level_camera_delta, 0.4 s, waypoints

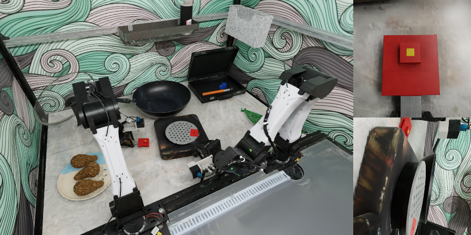R 74 568 501, -69 26 67, -21 -96 16, 26. L -204 649 601, 46 88 6, 13 0 -99, 22. Camera 665, 0 64 77, 100 1 0

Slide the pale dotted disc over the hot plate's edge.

R499498503500503508499 L500500500500500500478
